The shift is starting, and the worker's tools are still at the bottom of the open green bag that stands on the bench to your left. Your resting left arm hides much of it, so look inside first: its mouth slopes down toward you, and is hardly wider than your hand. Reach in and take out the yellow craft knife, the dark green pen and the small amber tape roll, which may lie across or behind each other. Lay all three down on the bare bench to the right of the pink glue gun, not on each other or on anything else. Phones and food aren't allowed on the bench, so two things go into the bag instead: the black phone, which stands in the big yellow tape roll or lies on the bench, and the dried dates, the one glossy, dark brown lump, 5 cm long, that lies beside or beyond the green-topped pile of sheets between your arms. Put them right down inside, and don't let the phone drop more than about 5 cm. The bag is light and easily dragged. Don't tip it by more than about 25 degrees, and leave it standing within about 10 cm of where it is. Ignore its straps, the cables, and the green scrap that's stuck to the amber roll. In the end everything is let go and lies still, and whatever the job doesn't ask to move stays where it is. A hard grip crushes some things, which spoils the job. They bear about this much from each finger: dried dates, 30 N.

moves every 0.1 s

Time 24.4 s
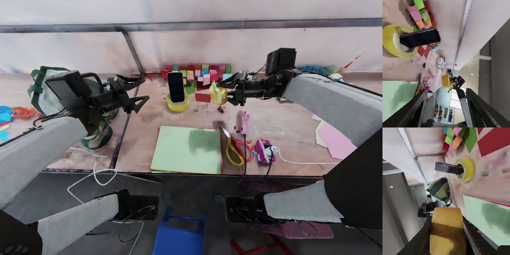C562 R525590331412535533527593474046 L459581326577519561507403522069

R577521527520507465490 L429496518518475540500
R578528526514507463490 L428497513515477542500
R580534524508507462490 L427497505511480545495
R581536522505508461490 L426498498507482547495
R582539517502508460490 L426498489503485549495
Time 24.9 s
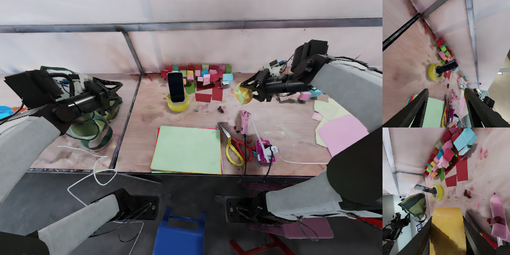C562 R557597340442563551566574483046 L431585326540544581547415523064

R582542512499508460490 L427498484499487549500
R579547506496508461490 L429499477495491549500
R577550502494509461490 L430500471490493549500
R571552496492509463490 L431502469486497547494
R564560487488510466490 L431502468483500545494
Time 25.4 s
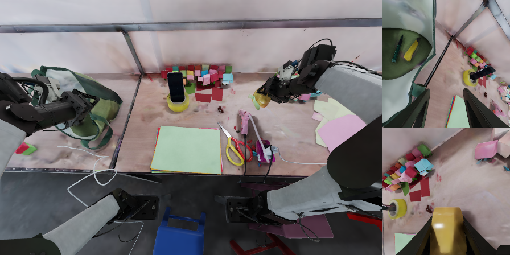C562 R582608344482581557590537476046 L407589314503566575579453539058

R555562482487509472490 L432505477482503541490
R548558480487509475490 L432511486481505536492
R539550480488507481490 L436519502483506528495
R532544482489506485490 L439523513486506522500
R524540485491505490490 L446522527492506516500
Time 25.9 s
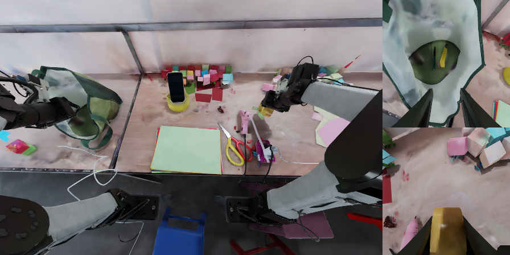C562 R594622341507585552594511468046 L385596314482576562592490539049

R519539486492504493490 L451521535497505512500
R514537486492503496490 L461520537500505508500
R512536486492502497490 L468521536500504506500
R510533488493502498490 L478518530500504504500
R510531488493502499490 L485514526500504503500
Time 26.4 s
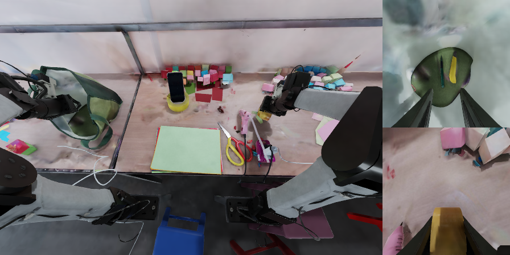C562 R596630341511586551594507467046 L372605326480575563594497534049

R509526488493502499490 L491507517500503502500
R509522488494502499490 L494502513501502502500
R509519489494502499490 L496498509501502502500
R509519489494502499490 L496499508
R509518489494502499490 L497499508
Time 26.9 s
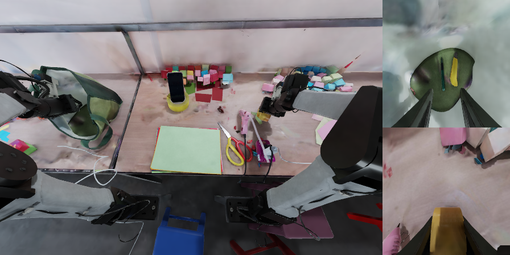C562 R596631340511586550594507466046 L371607328480575563594497534049

R509519488494502499490 L497499508
R509518489494502499490 L497499508
R509519488494502499490 L497499508
R509518489494502499490 L497499508
R509518489494502499490 L498500506
R509518489494502499490 L499501504
R509518489494502499490 L499501502
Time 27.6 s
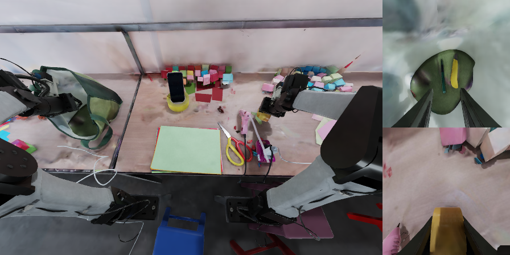C562 R596631340512586550594507466046 L370606330480575563595498532049

R509518489494502499490
R508516490495502499490
R505510493497501499490
R504509493497501499490
R504510493497501499490
R504510493497501500490 L502507506499501499500
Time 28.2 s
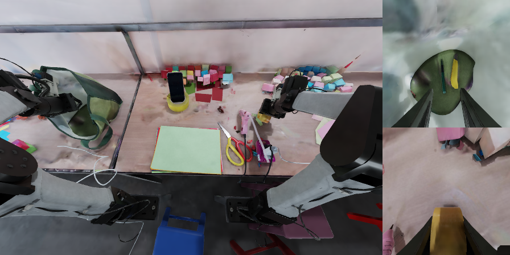C562 R597633339512587548594506466046 L370607330480575564595498532049

R504509493496501500490 L504514510499503497500
R503509493496501500514 L507524514498504495500
R503509493497501500508 L508530516497504495500
R503509493497502500524 L508532516497504496500
R502508494497501500516 L508531515497504496500
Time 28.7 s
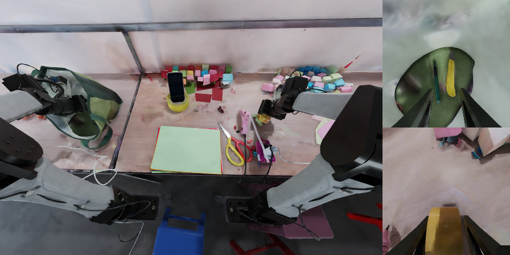C562 R598634339513587547594505465066 L373618336487578562596494527049

R501501496498501500509 L506529511497504497500
R500496496 L504528509497503498500
R500484496 L503526507497504499500
R500471498 L504524506497504499500
R502453503 L503521505497504499500
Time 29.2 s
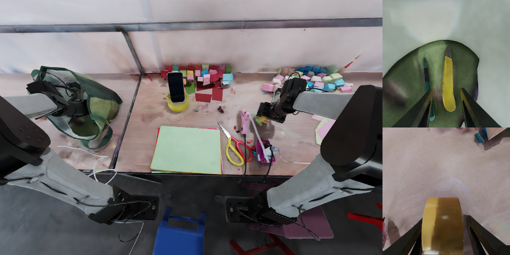C562 R597635334511591540593504464071 L374629340493581559597492522049

R504437510507500498500 L503519504498503499500
R505445512508500497500 L502513502
R504450510507500497500 L502511502
R502458504504500499500 L503510501499502500500
R502457504505500499500 L503511501
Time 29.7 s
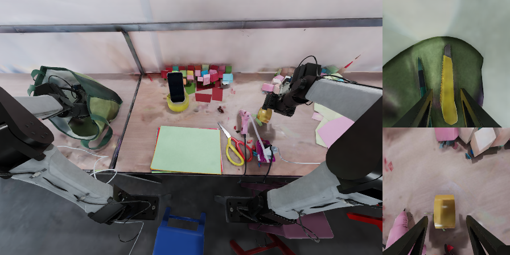C562 R597621334511591540593504464071 L374634342494581558598493520049

R503458507507500498500 L503510500
R502460507507500498500 L502508501
R502465505505500498500 L502507501
R502468505505500499500 L502508501
R502468505506500498500 L502508500
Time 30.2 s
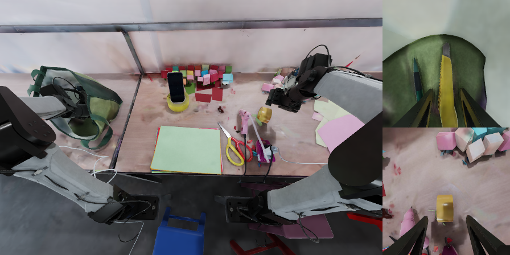C562 R597615334512590541593504464071 L375636343495581558598493519049

R502469505506500498500 L501507500
R501470504505500498500 L501506499
R502473505505500498500 L501507500
R502476505505500498500 L501509501
R501478504505500499500 L502508500
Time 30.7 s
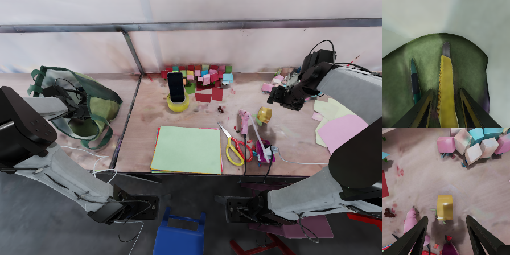C562 R597612335512590542593504464071 L375638343495581558598493519049

R501479504505500499500 L501506499
R501478504505500499500 L501505498
R501478504505500499500 L501504498
R501478504505500498500 L501505498
R502478505505500498500 L501505498
R501478505505500499500 L501504498
R501478505505500499500 L501505498
R501479504505500499500 L501504498
R501480504505500498500 L501504498
R501480504505500499500 L501505498
R501480504505500499500 L501504498
R501480504505500499500 L501504498
R501480504505500499500 L501505498
